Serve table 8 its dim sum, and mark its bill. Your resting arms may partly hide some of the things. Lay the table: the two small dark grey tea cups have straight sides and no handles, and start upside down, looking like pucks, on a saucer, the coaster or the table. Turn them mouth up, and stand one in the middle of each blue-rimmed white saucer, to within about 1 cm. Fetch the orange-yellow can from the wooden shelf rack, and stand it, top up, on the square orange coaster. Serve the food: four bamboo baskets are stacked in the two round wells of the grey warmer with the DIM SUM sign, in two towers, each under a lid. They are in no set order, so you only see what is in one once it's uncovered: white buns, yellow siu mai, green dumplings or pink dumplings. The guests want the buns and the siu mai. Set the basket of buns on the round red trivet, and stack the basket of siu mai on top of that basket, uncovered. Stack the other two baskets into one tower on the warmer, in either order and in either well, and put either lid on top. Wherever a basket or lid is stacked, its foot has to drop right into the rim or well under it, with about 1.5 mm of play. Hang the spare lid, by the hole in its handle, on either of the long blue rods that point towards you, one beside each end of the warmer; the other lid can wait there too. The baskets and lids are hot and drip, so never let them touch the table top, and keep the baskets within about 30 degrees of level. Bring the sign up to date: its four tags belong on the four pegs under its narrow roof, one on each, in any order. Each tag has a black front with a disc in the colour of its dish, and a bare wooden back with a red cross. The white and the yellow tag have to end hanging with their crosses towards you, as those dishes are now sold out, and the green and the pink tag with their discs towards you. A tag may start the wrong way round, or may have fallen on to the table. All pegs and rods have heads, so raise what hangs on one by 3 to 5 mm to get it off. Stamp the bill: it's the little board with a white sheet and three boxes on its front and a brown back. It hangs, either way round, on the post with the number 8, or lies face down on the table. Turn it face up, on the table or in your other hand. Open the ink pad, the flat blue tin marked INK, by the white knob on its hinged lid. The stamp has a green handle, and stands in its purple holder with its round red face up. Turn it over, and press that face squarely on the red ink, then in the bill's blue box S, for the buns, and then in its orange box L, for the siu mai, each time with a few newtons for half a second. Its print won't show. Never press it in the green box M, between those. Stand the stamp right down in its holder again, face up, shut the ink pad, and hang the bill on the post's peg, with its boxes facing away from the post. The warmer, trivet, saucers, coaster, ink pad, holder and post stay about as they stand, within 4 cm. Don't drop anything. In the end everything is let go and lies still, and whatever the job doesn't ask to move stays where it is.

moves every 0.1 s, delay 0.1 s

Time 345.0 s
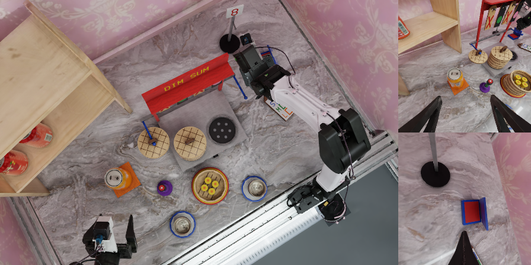C580 R551765352520580557589461524000 L447728233502551586600500497076

R517507511502506492500
R515506512503505495500
R511506510502504496500
R508505508502503496500
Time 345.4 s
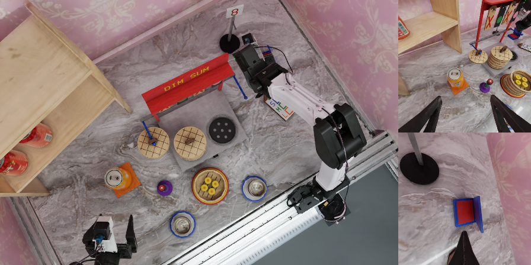C580 R554766354524578557588457521000 L447728233502551586600500497076

R506505506502503496500
R506504506502503497500
R506504505502503497500
R506504505502503497500
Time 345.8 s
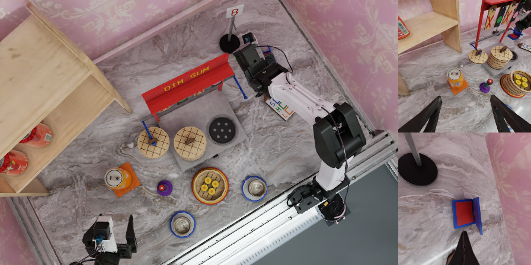C580 R554766354524578558588457521000 L447728233502551586600500497076

R507504504501503497500
R507505504501503497500
R507505504501503497500
R507505504501503497500
R507505504501503497500
R507505504501504497500
R506504503501503497500
R504502503501503498500
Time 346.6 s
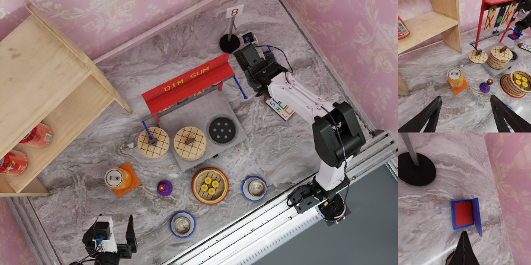C580 R555767355526578557587455521000 L447728233502551586600500497076

R503500502
R502499502
R502500502
R502500502
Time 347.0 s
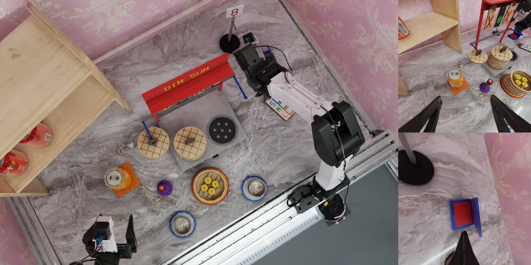C580 R556767355527577557587455520000 L447728233502551586600500497076

R502500502
R502500502
R502500502
R501500502
R501499502
R500498501
R500498501
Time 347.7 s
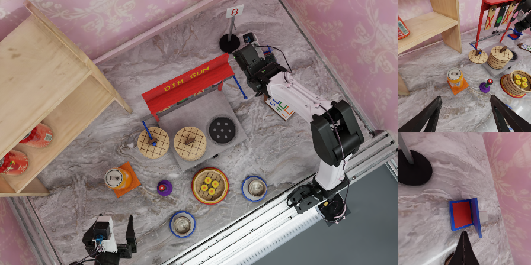C580 R556768355528577558587454519000 L447728233502551586600500497076

hold
R503504505
R505510510
R507515514
R507518515
R508510514
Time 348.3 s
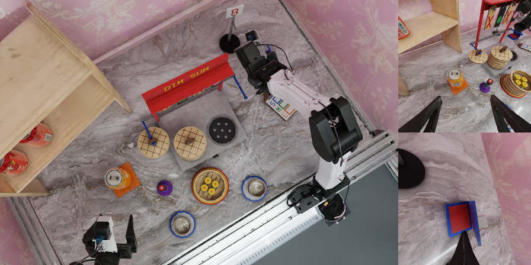C580 R559771359530577557587454516000 L447728233502551586600500497076

R510503513
R513497510
R515494508
R513494505499497500500
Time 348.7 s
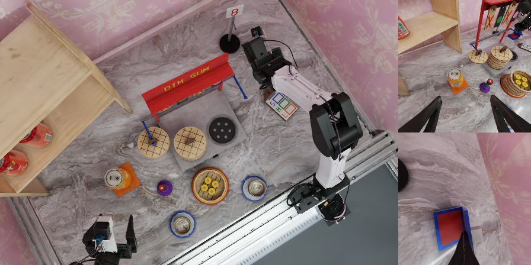C580 R564772363531576557587454515000 L447728233502551586600500497076

R511494503500497500500
R508493502500497501500
R507493501500497501500
R504493500500497502500
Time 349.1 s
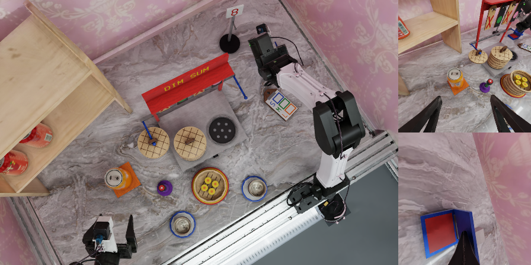C580 R568772364531576556587453516000 L447728233502551586600500497076

R502493499501497502500
R499493498501497502500
R498492497501497502500
R498491497501497502500
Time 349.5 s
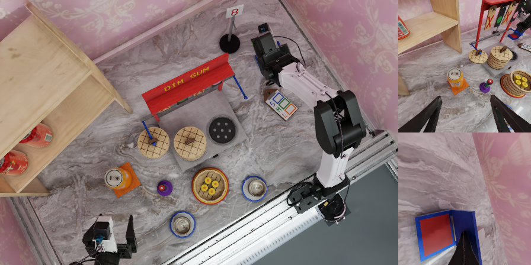C580 R569773365531576556587453516000 L447728233502551586600500497076

R498491497501497502500
R498491497501498502500
R498491497501498502500
R498491497501498502500
R498491497501498502500
R498491497501498502500
R498491498501498502500
R498491497501498502500
R498491497501498502500
R498491497501498502500
R498491497501498502500
R498490497501498502500
